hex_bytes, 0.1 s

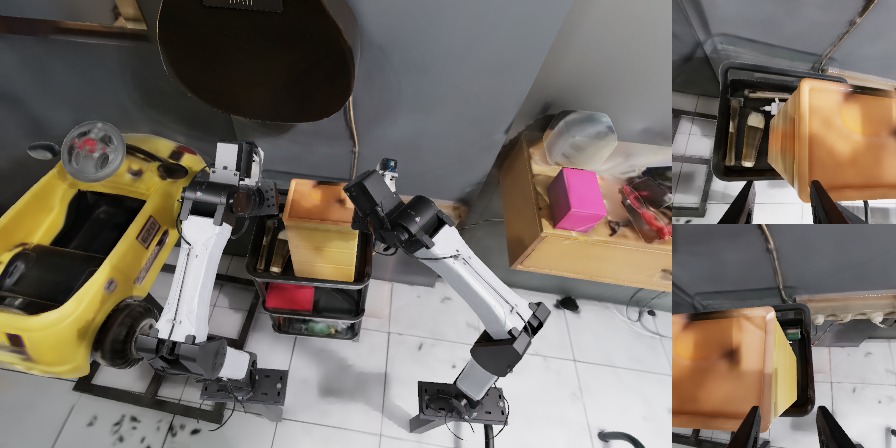R 85 644 477, -5 70 71, 98 17 -9, 39. L -147 642 505, 21 77 60, 97 -22 -6, 39. Camera 992, 1 83 56, 100 -1 0

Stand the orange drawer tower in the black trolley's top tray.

8008008008087FE7FC9437F07F37F08027F77FF93F
